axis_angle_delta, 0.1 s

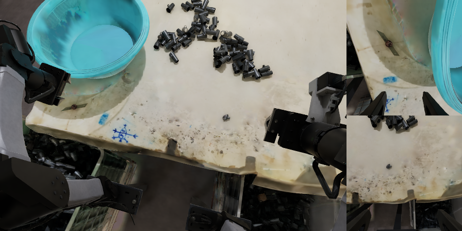R 275 -234 303, 47 -1 -88, -1 -100 1, 92. L 275 396 179, 26 14 -96, 96 -10 24, 51. Camera 103 -8 700, 32 8 -94, 25 -97 0

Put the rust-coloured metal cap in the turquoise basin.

left position: -1.3 2.6 -2.5; rotation: -0.17 0.03 0.98 14.7; gripper: 5.1
